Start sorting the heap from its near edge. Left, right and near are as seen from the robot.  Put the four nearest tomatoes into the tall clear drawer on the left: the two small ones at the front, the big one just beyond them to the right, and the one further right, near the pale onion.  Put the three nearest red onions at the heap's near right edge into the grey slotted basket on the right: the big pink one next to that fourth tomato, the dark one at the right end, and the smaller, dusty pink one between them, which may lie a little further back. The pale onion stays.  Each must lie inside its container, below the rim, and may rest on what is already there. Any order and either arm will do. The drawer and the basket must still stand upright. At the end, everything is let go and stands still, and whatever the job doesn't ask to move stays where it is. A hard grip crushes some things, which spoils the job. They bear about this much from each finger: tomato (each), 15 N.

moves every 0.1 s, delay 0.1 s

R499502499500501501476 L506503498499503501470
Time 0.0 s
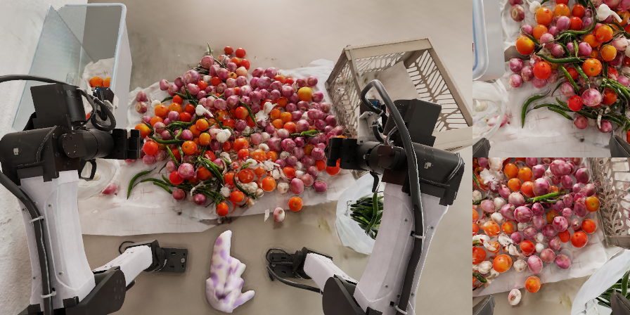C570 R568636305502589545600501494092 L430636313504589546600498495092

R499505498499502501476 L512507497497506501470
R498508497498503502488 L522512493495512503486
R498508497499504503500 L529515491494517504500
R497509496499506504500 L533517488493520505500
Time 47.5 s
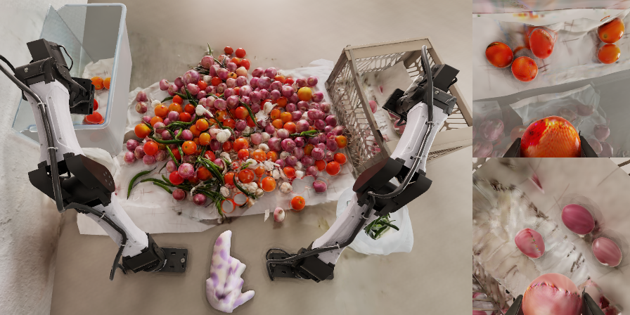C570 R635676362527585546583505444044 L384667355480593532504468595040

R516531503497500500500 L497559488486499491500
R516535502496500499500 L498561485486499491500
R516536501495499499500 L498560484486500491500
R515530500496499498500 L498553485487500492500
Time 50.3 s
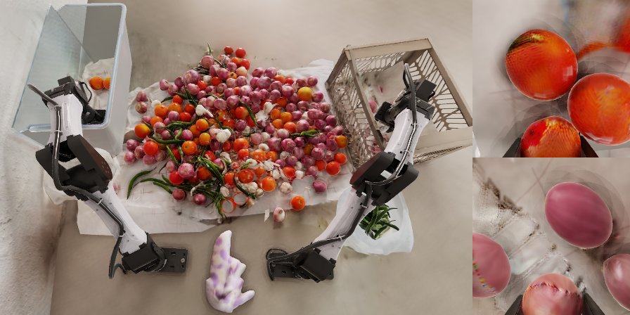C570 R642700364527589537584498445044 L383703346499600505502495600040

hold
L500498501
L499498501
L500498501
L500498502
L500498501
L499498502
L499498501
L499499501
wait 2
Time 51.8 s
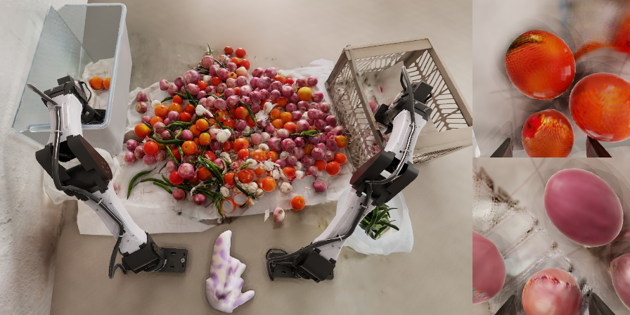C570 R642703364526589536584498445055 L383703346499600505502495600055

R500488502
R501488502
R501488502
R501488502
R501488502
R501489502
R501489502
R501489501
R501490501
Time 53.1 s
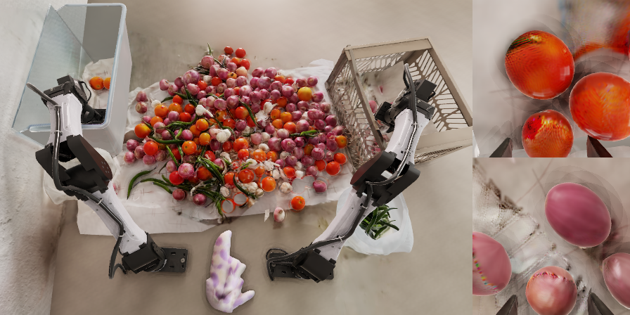C570 R642699364527588538584497445054 L383703346499600506501494600056

R500504500
R500504500
R500504500
R500504500
R500504500
R500504500
R500504500
R500504500
R500504500
R500504500
R500503500
R500503500
R499501499500501501508 L500491502502500502511
R499498499500502501508 L501482505503499503511
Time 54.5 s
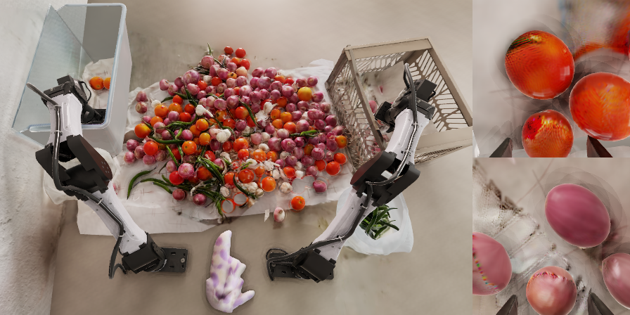C570 R642699364527588538584497445056 L383703346499600506501495600059

R498494498501504502500 L501470507505498504506
R497490498501506503500 L500458510508498506500
R495484497502508504500 L501448512510498507500
R496478498504509503500 L502439513512498509500
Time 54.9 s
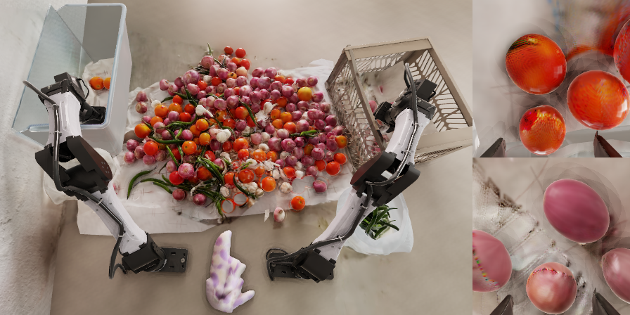C570 R641698364527589537582499443061 L382699347497600508499492600067

R496483498503507503500 L503448512511499508500
R494478497504508503500 L504447510511499508500
R493470497505509503500 L505448508511498507500
R493469497505508502500 L505453507510499507500
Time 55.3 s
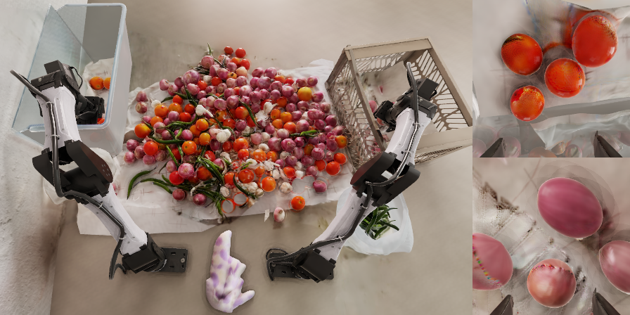C570 R641697363527589537578503437061 L382687351491598516498484599067

R491469496505508503500 L506446507511500508500
R489472495504509504500 L507442507512500509500
R488478494503508504500 L507445506511501508500
R488477494503509504500 L509443505511502510500
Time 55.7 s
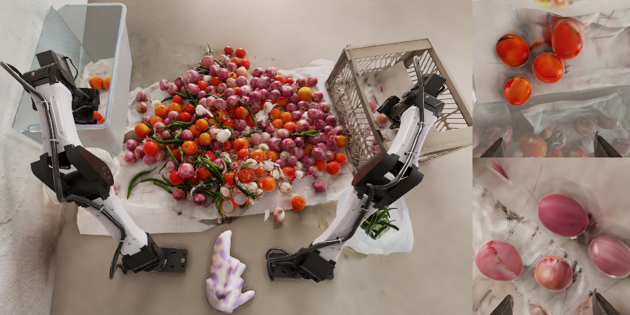C570 R641690363528588539572507431061 L383676353486596524498475597067

R488475493503509504500 L511442504511503511500
R489475493503509503500 L512446502509504510500
R488473493503509503500 L514443499509506512500
R486472492503509503500 L516443496508509513500
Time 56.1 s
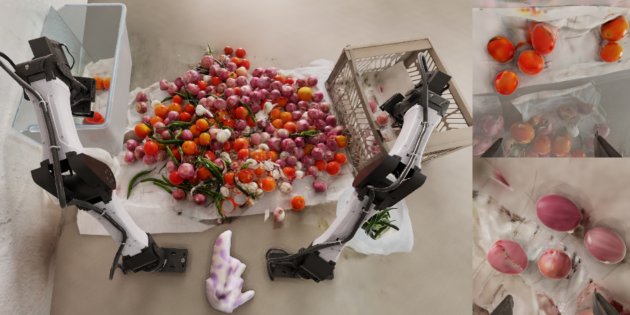C570 R640684361529587540566512426061 L386664355480592532502468595067

R486475493502509503500 L516447495507509513500
R483472492502509503500 L520445492506514515500
R481468491503510502500 L524445489504517517500
R479461490504510501500 L528448486501520519500
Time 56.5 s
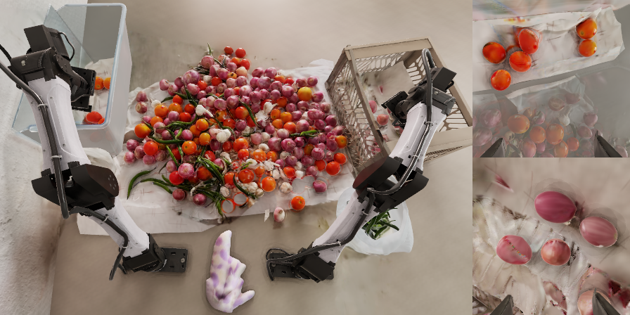C570 R638679359529588538559515421061 L391651355474588540514463592067

R477458486503511501500 L530453484499521519500
R476461483502510501500 L529461483497522519500
R475467482500509501500 L529468482495523519500
R474473480499508500500 L530475481493523518500
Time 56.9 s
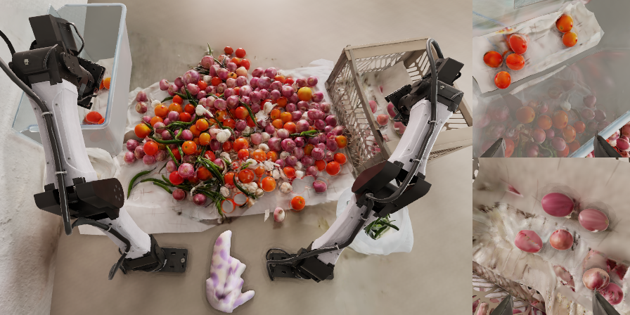C570 R632667356532586539551519416061 L400639352469583546538467586067

R474474480498507499500 L531482480491523517500
R473475478497506499500 L532488481490524515500
R473474477497506498500 L532492481490524515500
R473477476497505498500 L535495480490524513500
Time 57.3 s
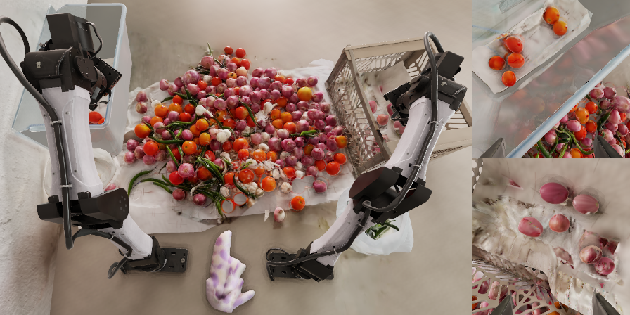C570 R625659351533587536547518413061 L411634349468582547560479577067

R473478476497504498500 L537497479490524513500
R472481475496503498500 L538499478490525512500
R471484474495502497500 L539501478490525511500
R470488473494502498500 L539504478490525510500
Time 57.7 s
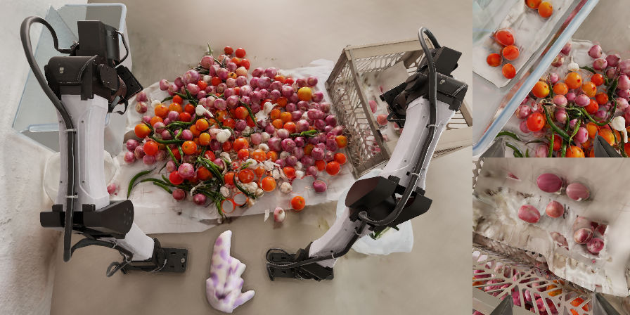C570 R617653345535587533545515412061 L424635344471584546579493561067

R470490473494502498500 L539506479490525509500
R480493480496502498500 L526503483493518507500
R480497479495502499500 L526504483493518507500
R477500476494502500500 L529506481493519507500
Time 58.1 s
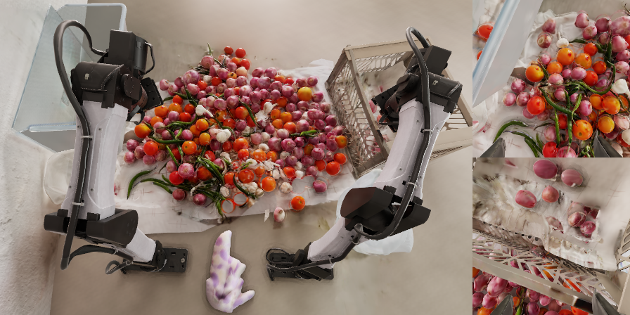C570 R610649339536588530545511411061 L436637340476587544590504543067

R479501480494501500500 L525504482494517506500
R477500480495501500500 L526505482494518506500
R476503476494502501500 L529507480494519506500
R480504478495502501500 L525505482495517505500
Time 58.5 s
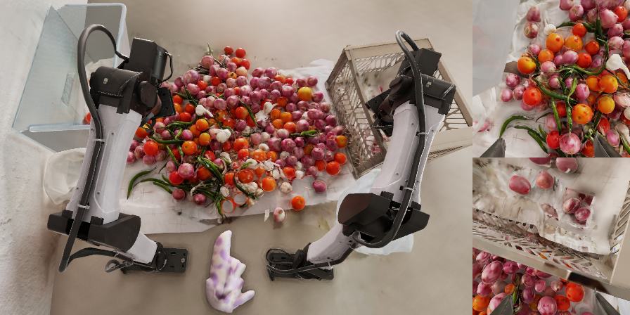C570 R604650335535590525545507411061 L445640337479589541596510526067

R480506479495502502500 L526506482495518505500
R479509477494502503500 L529508480494520506500
R481509480494502502500 L525506482495517505500
R479511480494502503500 L526507481495518505500
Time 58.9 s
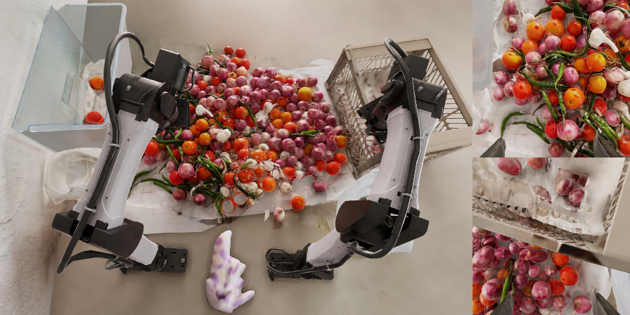C570 R598652330532592520544504410061 L455643333483590539598515508067

R477514478493502504500 L528509480494519505500
R481512480494502504500 L524508482495517505500
R480513480494502505500 L526509481495518505500
R478516478493503506500 L529512480494520505500
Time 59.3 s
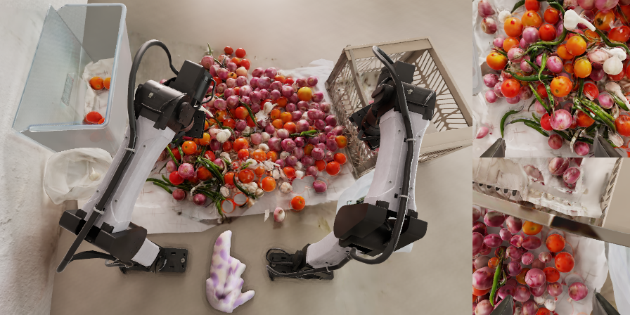C570 R593655325529595515542501409061 L464646329485592537598519491067

R479514480493502505500 L524510482495518504500
R479515480493503505500 L526511481495519505500
R478518478492503506500 L529514480494520505500
R481515480494503505500 L526512483495518504500
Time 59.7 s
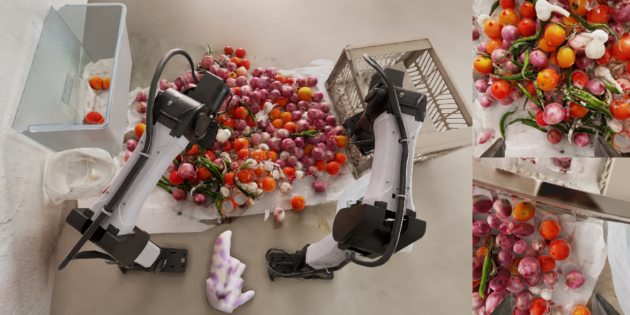C570 R589660321524597508540497408061 L473650325487593535594523474067

R481517480493503506500 L527514483494518505500
R480518478492503506500 L530518482494520506500
R482516481493503505500 L527518484494518506500
R482517480493503505500 L528521483493519507500
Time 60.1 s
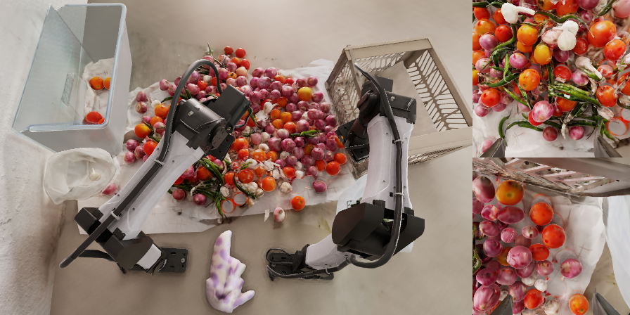C570 R585666317519598501538494408061 L483652320490594534587525457067

R482518479493503505500 L530522482493520507500
R484515481493503505500 L527520483494518506500
R485514482493503505500 L529521482495518506500
R485515483494503504500 L531521482495519506500
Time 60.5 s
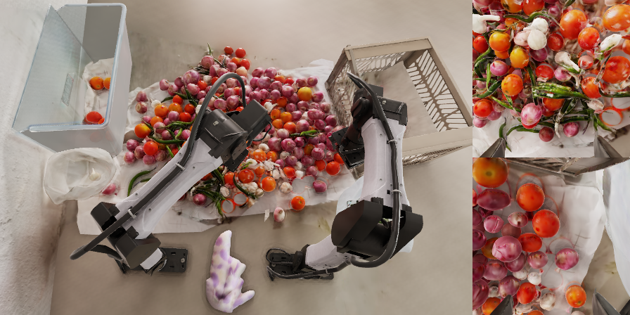C570 R581670313514599495535490407061 L492656315491594531577527442067

R486515482493503504500 L528521483495518506500
R487514483494502504500 L529522483495519506500
R488514484494503504500 L531522482496520505500
R489513485494502503500 L529520482496519505500
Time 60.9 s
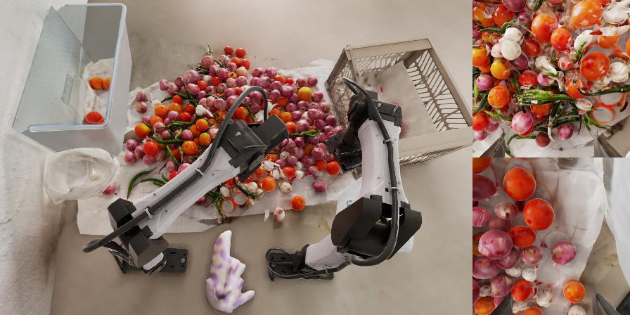C570 R579674310510599489533487407061 L502661310492595530564528429067

R491513486495503503500 L530522480496519506500
R491514485495503503500 L531524480496520505500
R492515486495503503500 L532523481497519504500
R493514487496503503500 L531523480498519504500
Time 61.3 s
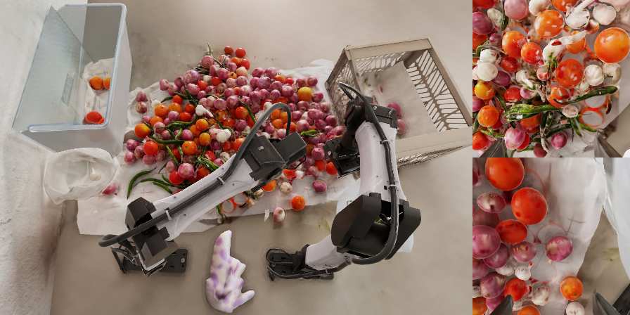C570 R577678308507599485532484407061 L513666305494595530549529418067

R494514488496503503500 L531526480498519505500
R494515487496503503500 L531528480498519505500
R495515488496503502500 L528532482498518506500
R496515488496503502500 L523531486498516505500
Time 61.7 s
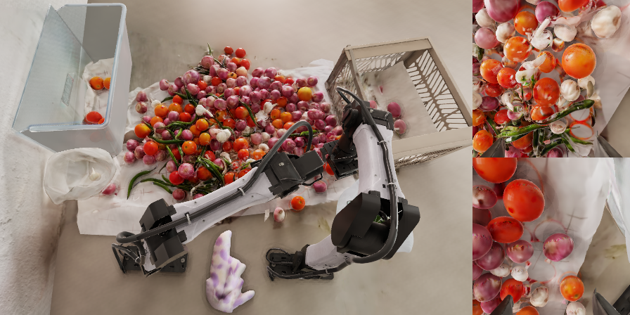C570 R576681306504599483531483406061 L524673299497595530534530411067

R497513488496503502500 L518529488498514505500
R498512488496502502500 L513526489498512505500
R498512489497502501500 L507525492498509504500
R498512490497501501500 L503524494498507504500
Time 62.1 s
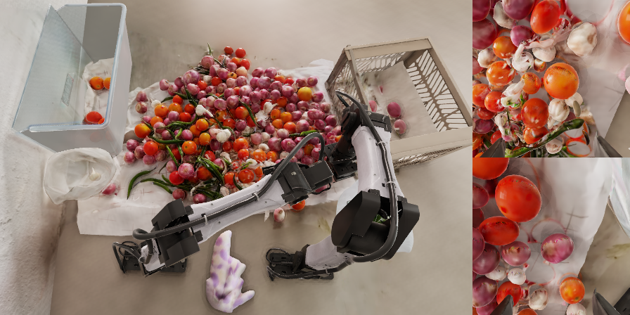C570 R576684305502598482530482406061 L531679297499595531523530408067

R498511490497501501500 L499522495498505504500
R498510491 L498521496498505503500
R498510490 L498519496498504503500
R498510490 L497518496498504503500
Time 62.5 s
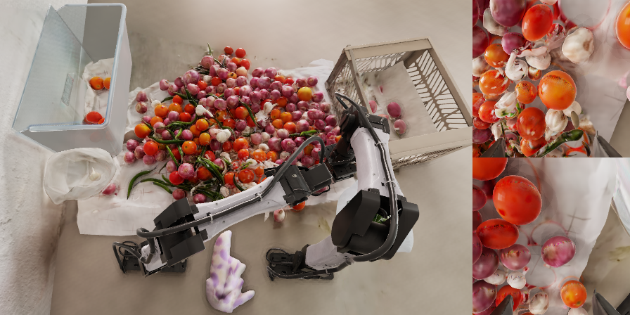C570 R576686305502598483530483406061 L532683298500595531521530407067

R498510490 L498518497498504503500
R498509490497500500500 L497518497498503504500
R498508490 L496515496498503504500
R498506490 L496513495498503503500
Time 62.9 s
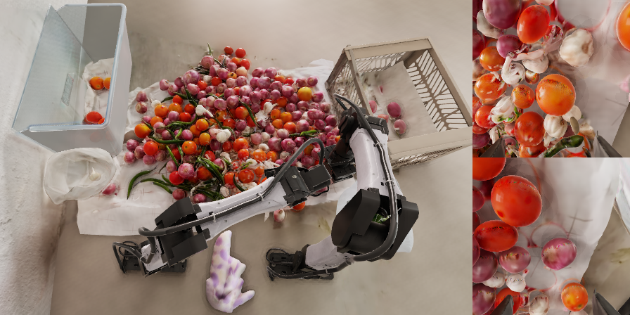C570 R576687305502598483530483406061 L533686298499595531519530407067

R498505491 L497511495498503502500
R498505491 L497510495498503502500
R499503493 L497509495498503502500
R500501496 L497509495498503502500
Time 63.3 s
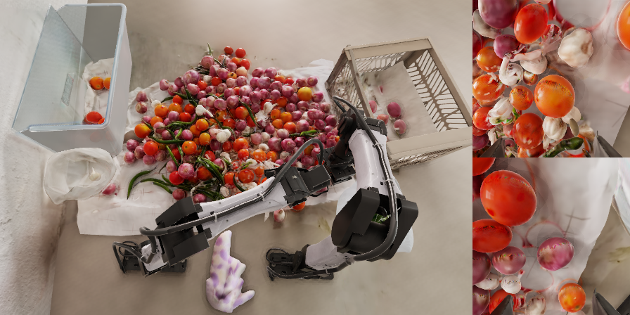C570 R575688304502598480530481406061 L532687298499595531519530407067

L498506496499502502500
L499503497
hold
hold
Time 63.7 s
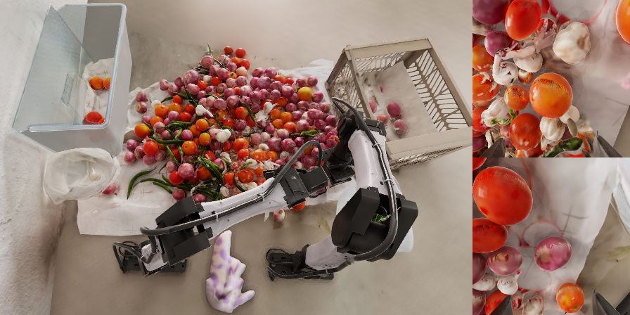C570 R575689303502598480530480407061 L531689297498595530517530406067

hold
hold
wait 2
R500510497500502500495 L501508503500500502500
R499520495500503500495 L501517507501499504500
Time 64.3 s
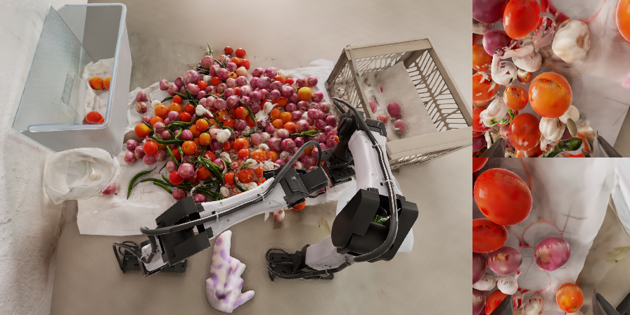C570 R575689303502598480530481406060 L531689297498595530517530406067

R499526493499503500495 L501526510501499505500
R500525492499503500500 L499527512502499505500
R500522493 L498522512502499504500
R501515495 L496514510502499504500
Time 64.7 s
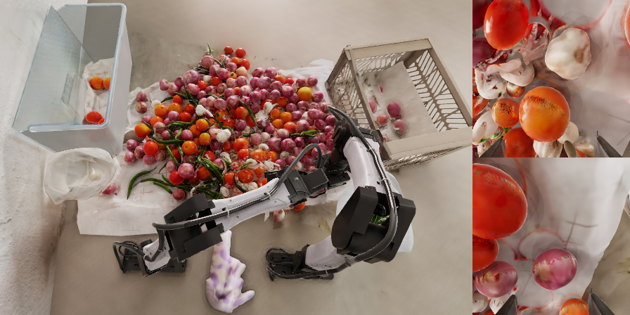C570 R575697301502598481528481406055 L533696298495595529516530406067

R501512496 L494513510502499503500
R501512497 L494512510502498503500
R501512496 L493512510502498503500
R501512496 L493512511502498503500
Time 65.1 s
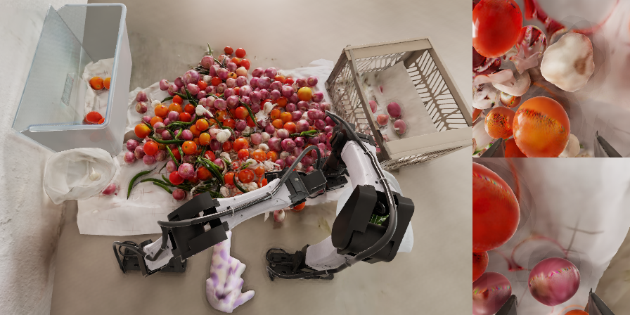C570 R575701300503598482527482405055 L533700299494595530515531406067

R501512497 L492511511501499503500
R501512496 L492512510501499503500
R501512496 L493511510
R501510497497501501500 L493509508
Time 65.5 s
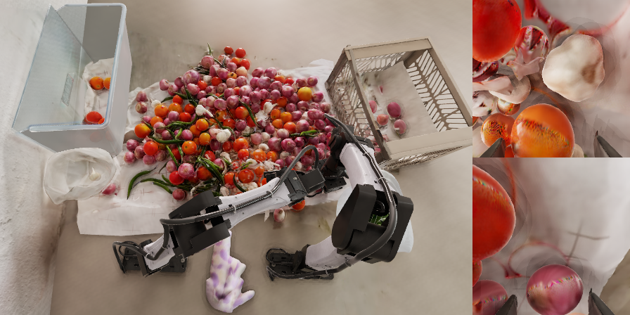C570 R575703300503598483527482405055 L533702300494595530515531406067

R501508497497501501500 L493507507501498502500
R501507498497501501500 L494504507
R501507498497501501500 L494503507
R501507498497500501500 L494503507
